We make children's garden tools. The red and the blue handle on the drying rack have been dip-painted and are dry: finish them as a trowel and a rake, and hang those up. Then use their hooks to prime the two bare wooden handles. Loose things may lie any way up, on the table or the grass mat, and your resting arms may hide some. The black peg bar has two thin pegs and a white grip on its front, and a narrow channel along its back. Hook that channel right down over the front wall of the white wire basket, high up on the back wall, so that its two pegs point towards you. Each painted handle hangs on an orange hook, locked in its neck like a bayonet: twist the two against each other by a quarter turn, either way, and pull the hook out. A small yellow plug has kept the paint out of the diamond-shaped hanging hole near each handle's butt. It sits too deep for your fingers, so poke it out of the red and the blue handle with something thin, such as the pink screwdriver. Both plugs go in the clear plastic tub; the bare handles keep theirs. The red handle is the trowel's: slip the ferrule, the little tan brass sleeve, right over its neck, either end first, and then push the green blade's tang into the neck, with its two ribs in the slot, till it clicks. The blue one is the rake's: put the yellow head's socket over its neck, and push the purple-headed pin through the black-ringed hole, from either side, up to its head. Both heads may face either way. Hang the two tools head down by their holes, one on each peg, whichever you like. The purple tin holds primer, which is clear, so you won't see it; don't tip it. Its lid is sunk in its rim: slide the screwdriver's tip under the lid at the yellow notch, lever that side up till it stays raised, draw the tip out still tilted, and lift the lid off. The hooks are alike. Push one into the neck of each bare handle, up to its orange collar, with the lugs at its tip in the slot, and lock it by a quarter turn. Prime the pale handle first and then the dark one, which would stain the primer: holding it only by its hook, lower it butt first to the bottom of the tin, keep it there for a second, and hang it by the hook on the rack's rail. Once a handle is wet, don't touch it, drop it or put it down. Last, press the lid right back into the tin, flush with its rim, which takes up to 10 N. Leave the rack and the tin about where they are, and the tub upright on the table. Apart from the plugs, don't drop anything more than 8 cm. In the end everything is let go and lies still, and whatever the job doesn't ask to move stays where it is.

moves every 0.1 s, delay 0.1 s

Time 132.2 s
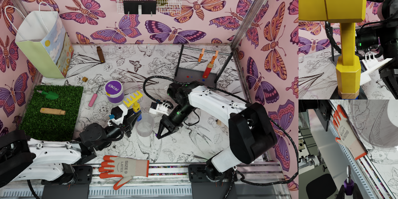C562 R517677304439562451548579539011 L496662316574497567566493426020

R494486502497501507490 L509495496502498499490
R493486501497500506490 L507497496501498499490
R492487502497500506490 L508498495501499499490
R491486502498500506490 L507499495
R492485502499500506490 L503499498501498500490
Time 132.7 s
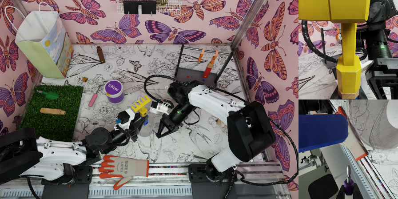C562 R516678305438561450548580538011 L501661312576496564564493424020

R492485502499500506490 L502498499
R493485502499500506490 L502498499501498500490
R493485501499500506490 L503500498501499500490
R494485501499500506490 L504501497
R494485501499500506490 L502501499
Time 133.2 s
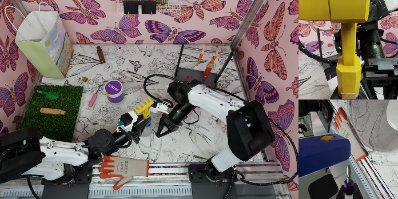C562 R516677305438560450547580538011 L503661311577496563563493422020

R495487501499500505490
R497492499499500503490 L497498502
R499496498 L497499503
R500498499 L497499503
L497500502
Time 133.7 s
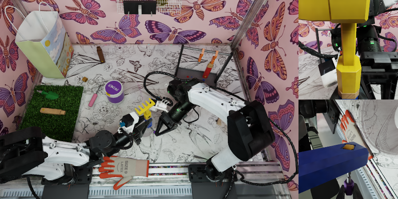C562 R514674305435557449544582537011 L503661310577496564563493423020

L498500501
hold
hold
hold
R500499503
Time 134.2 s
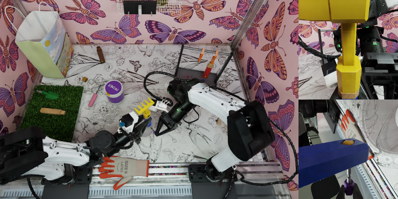C562 R514674305435557449543582536011 L503661311576495565565493424020

R499499506
R499499508502501500490
R498500508
R500503505
R500503504
R501505503
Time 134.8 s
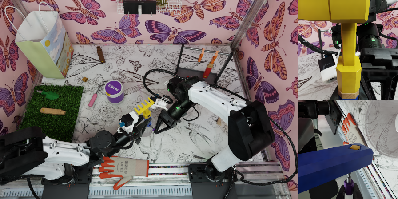C562 R514672307434557451542582539011 L503661311576495565565493424020

R501505502
R501505502
R501505502
R501504502
R501503501
R500502501
hold
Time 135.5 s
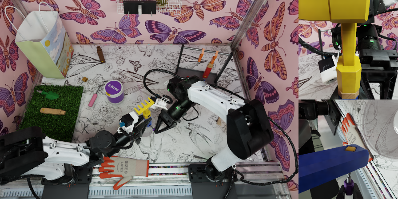C562 R514673308435557450543582537011 L503661311576495565565493424020

hold
R498502503
R496502504501499499490
R494502506
R495502504
R497501503
R497500502 L501500499
R497500502 L501500499
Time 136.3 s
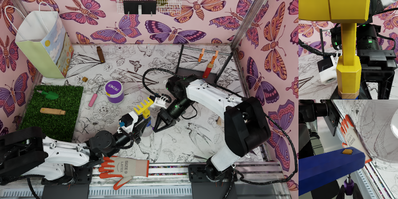C562 R513674309435558450544582537011 L502661311575495566566494425020

R497500502 L501500499
R497500502 L502500498
R497500502 L502500498
R497500502 L502500498
R498500502 L502500499
R498500501 L502500499
R498500501 L502499499
L502499498
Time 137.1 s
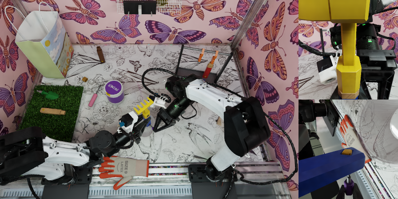C562 R513674309436558450545581538011 L502661311575496566566494425020

L502499498
L501499499
hold
hold
hold
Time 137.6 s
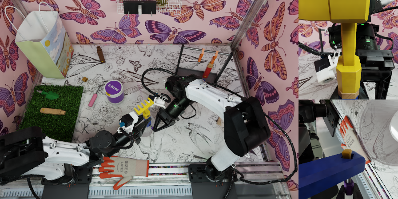C562 R512674310435558452543581539011 L503661310577495564564494423020

R502499498 L498500502
R502498497 L497500504
R502498496 L497500504
R502498496 L497500504
R502499497 L497500504
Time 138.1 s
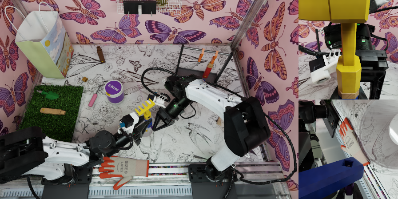C562 R512674310435559452543581540011 L503661310578495563563494422020

R505499494 L497500503
R508499493 L498500503
R508500493 L498500502
R509500491
R509499490 L500500500
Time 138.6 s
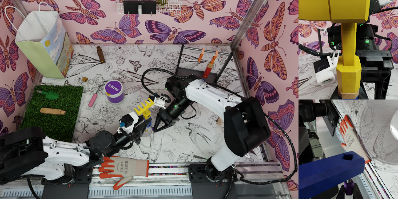C562 R513674309436558450544581538011 L503661311576495565564494424020

R510499490
R510499490
R508500492
R506500494
R505500496
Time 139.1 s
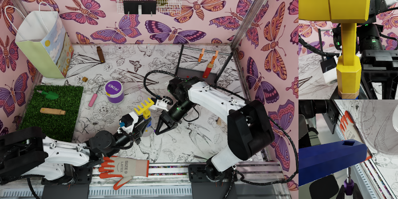C562 R515674307436558450544581538011 L503661311576495565565494424020

R504500496
R504500496
R504500496
R503500497
R502500499
hold
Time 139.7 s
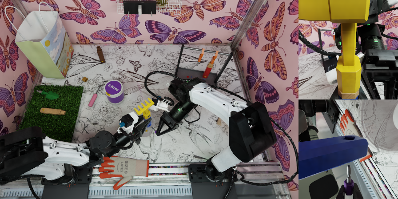C562 R516674306435558450544581538011 L503661311576495565565494424020

hold
hold
hold
R503495496499500499490 L500501500499501502490
R505490492498500498490 L501501500498501504490
R504484493499504499490 L501490500498502500490
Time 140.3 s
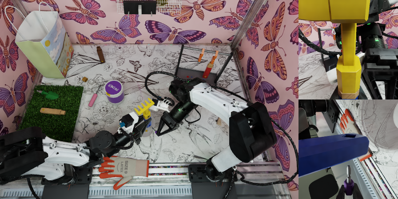C562 R516673305436558450544582538011 L503662310576498565565494424020

R503481496499507499490 L502477500498503494490
R501481495499512499490 L501477501497505490490
R499483492498516499490 L500482503496507489490
R496485490498519500490 L499490504495509489490
R492484492499520502490 L499492502496511488490
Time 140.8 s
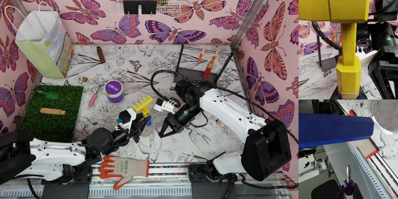C562 R519666300430559460549581533011 L502656312578494562561487422020

R486481496500520505490 L499493499498514488490
R482479498500520508490 L499498496500516490490
R478476502500519510490 L498501492502518494490
R476473505501517512490 L498500489505519495490
R474472508501515513490 L497499487507521496490
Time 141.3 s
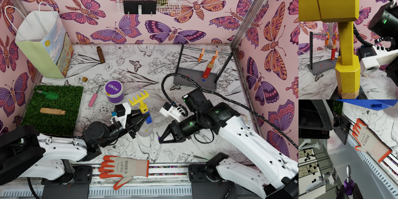C562 R517660294420554475549584525011 L500656314584488552550480416020

R475474510502515513490 L496501486507522498490
R476476512503514512490 L495499485508522500490
R477476514504514512490 L495497484509522501490
R478476516504513512490 L496497484510521503490
R479477516504513512490 L498498484510520504490
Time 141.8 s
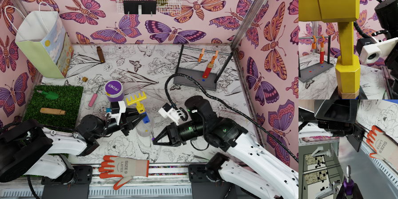C562 R511653291411543485540590519011 L496657314594484531529487405020

R479477516505512512490 L499496485510518505490
R479476516505512513490 L501494486510517505490
R479476516505512513490 L500493488510515505490
R480475516505512514490 L500494488510514504490
R481474516505512515490 L499496491508512504490
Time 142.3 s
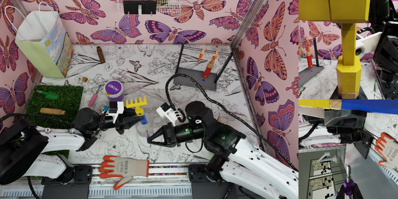C562 R506651291407535492534593516011 L495655311598486512512498401020

R481473516505512515490 L498496493507510503490
R481472515504512516490 L498494495507507502490
R482471514504511517490 L498493497506505501490
R483472513503510517490 L498494498505503501490
R484472513503509516490 L498496500503502501490
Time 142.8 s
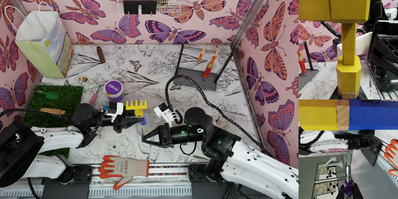C562 R501649292403526498525596514011 L494653310599488502503504400020

R487474515503508514490 L498497501
R490477517504507512490 L499498502
R492482519503506509490 L499498502
R493483517503505508490 L499497502
R494483517504505507490 L499497502
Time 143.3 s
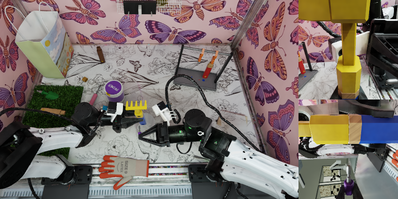C562 R499648295402521501521597513011 L494653310599488501502505400020

R495482515504504507490 L500498501
R496480514504504508490
R495479512504504508490
R495478509505503508490
R495479507505503508490
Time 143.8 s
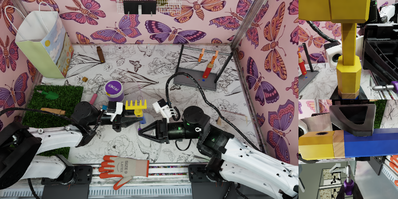C562 R499649297402521503522597512011 L494653310599488501502506400020

R495479507505503508490
R495479507505503508490
R495479507504503507490
R496481507504503507490
R497483506503503506490
R497485505503502505490
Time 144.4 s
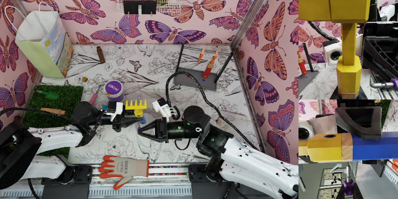C562 R498647298402518504518597513011 L494653310599488501502506400020

R498489504502501503490
R499493503
R500497501
hold
R501502499
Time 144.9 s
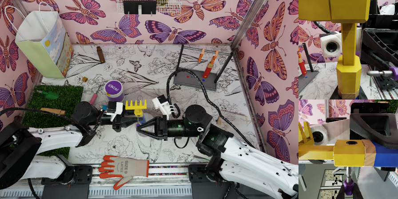C562 R498644299401514506515598515011 L494653310599488501502506400020

R501502499
R500502500
hold
R500502499
hold
R500502499
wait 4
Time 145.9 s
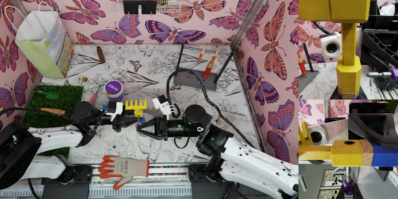C562 R498644299401515506516598515011 L494653310599488501502506400020

hold
R500500501
R500499502
R500499504
R500499506
R500500504
hold
R500499498
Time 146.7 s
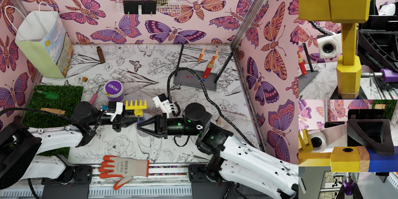C562 R498644301401516507516598514011 L494653310599488501502506400020

R500499498
R500499498
hold
hold
hold
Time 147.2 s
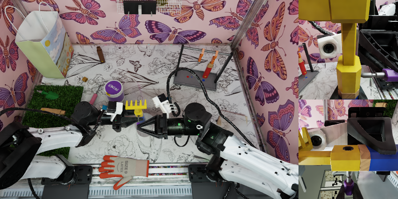C562 R498644300401515506516598514011 L494653310599488501502506400020

hold
hold
R500499504
R500498507
R500498509
R500497508
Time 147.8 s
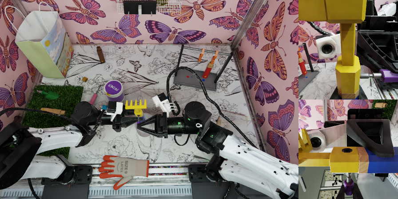C562 R498644302401515505516598514011 L494653311599488501502506400020

R500499507
R500499503
hold
hold
hold
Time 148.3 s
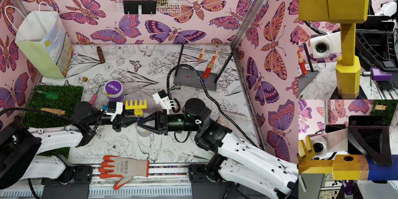C562 R498644304401515506516598515011 L494653311599488501502506400020

R500499502 L500500499
R500499504 L500500498501501500490
R500499507500501500490 L500500497
R500498509 L500500496501502500490
R500498510 L500500495
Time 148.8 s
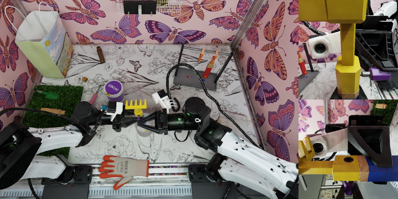C562 R498644305401515505516598514011 L494653310599488501502506400020

R500498511501503500490 L500500495
R500498509501503500490 L500500495
R500498507501503501490 L500500494501503500490
R500499505 L500501495
R500499504 L500500495
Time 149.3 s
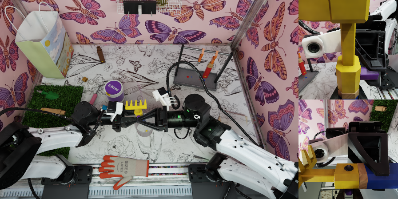C562 R498643306401515505516598514011 L494653310599488501502506400020

R500499504 L500501495
R500500504 L500501495
R500500505 L500501495
R500500504 L500502495
R500500504 L500502495
R500500504 L500502495
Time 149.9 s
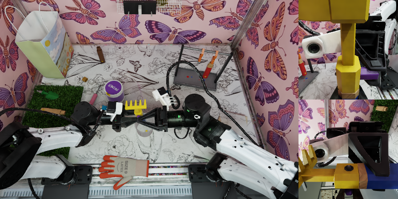C562 R498643306401515505515598515011 L494652310599488501502507400020

R500501504 L500502495
R500501504 L500502496
R500501504 L501502496
R500501504 L501503496
R500501504 L501502496
R500501504500503499516 L501502496
R500501504500502499516 L501502496
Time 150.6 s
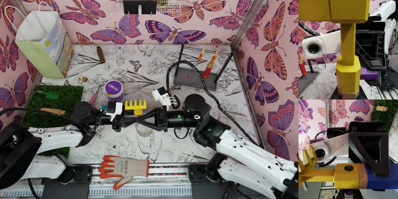C562 R498643306401515505515598515012 L494652310599488500501507400020

R500501501500501499513 L500502499500500501490
R500504496499499498500 L499499504500497500490
R499504495498498498500 L499499505500497500490
R499504495498498498500 L499499505
R500504495498498498500 L499499504
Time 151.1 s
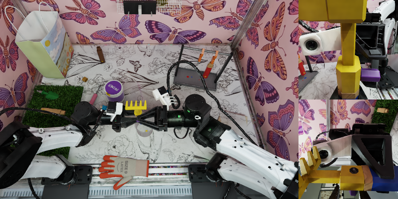C562 R498642307401514506514598515025 L494653310599488500501507400020

R500504495499498498500 L499499504
R500504495499497498500 L499499504
R500504495499498498500 L499499504
R500503495499498499500 L499498504500497499490
R500503496 L499498504500497499490
R500502497 L499497504501497499490
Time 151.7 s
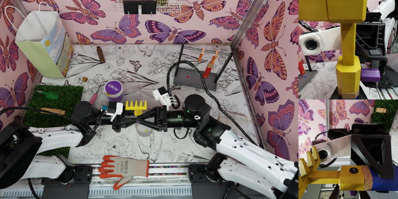C562 R498642307401514506515598515025 L494653310599489499500506400020

R500502497 L499497504501497499490
R500502497 L499497504501497499490
R501502497 L499497504500497499490
R501502497 L499498504
R500502497 L499498504
R500502497 L500500504
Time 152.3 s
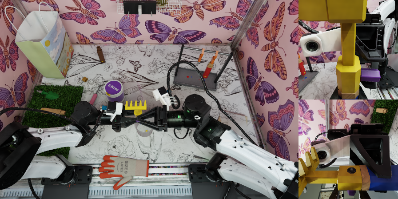C562 R498643307401514507515598515025 L494653310599488500501507400020

R500502497 L500500503
R500502497 L500500503
R500501497 L500500502
R500501497 L500500502
R500500497 L499501502
R500500498 L499501502
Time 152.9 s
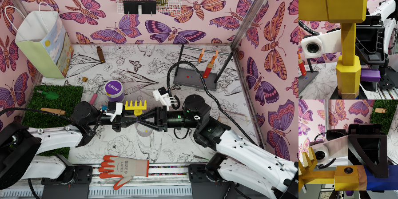C562 R498643307401515507516598514025 L494653310599488501502507400020

R500499498
R500499498
hold
hold
hold
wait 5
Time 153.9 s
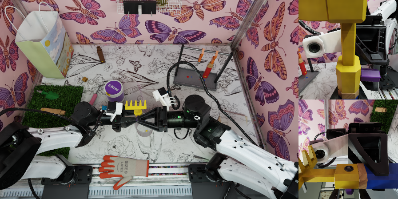C562 R498643306401515506516598514025 L494653310599488501502507400020

R505501499499498499500
R511503497498498498500
R519504496498498497500
R526505495498500497500
R527510496499501494505
R525515497500502491505
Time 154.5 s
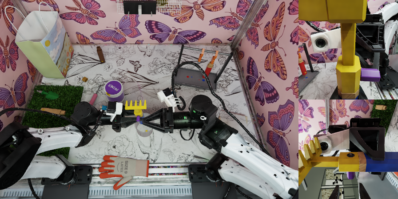C562 R505642304401515505516598515027 L494653310599488501502507400020

R522519501501503486506
R521519505501504482500
R521515509503505480500 L503502500503500501490
R522511511506505478500 L505503500506500502490
R523514515506505475505 L508506502511498503490
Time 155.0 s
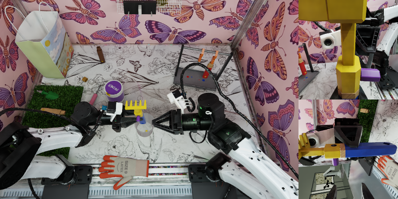C562 R513645305406531510533593518032 L494653310599488501502508400020

R524518518505506472505 L511509504515497505490
R525521520504505470506 L515512506520497506490
R527522520504504470500 L518512507523496507490
R528520520504502470505 L521512508526496508490
R529518519503501469500 L521512507527496508490
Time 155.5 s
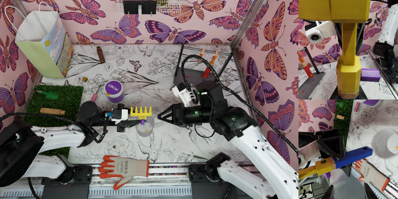C562 R519649313421559516561577520040 L498657310600493501503529404020

R530516519502500469500 L521512508528496509490
R531515519502500469500 L521514508528496509490
R533515519501499469500 L521514508528496510490
R533515518500498469500 L521514508528497510490
R531512518500498471500 L520514508528497510490
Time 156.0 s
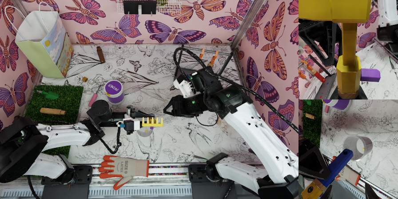C562 R526653321444581516582552523042 L506661311600501503501558419020

R529510516499498473500 L520514508528497510490
R525507513499498478500 L519514507528497511490
R522505511499499483500 L520513507528498511490
R518504508499500487500 L519512507527498511490
R515502506498500489500 L519513507527498512490
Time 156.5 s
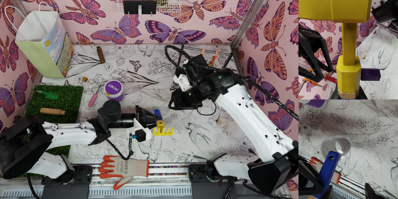C562 R532655327463592515591533526042 L513665313599510506496581442020

R511500504498501492500 L518514506527498512490
R510500503499501494500 L518513506527498512490
R509500501499502495500 L518513507527498512490
R508500500499502496500 L518512508527499513490
R508499500498502496500 L518510508526499513490
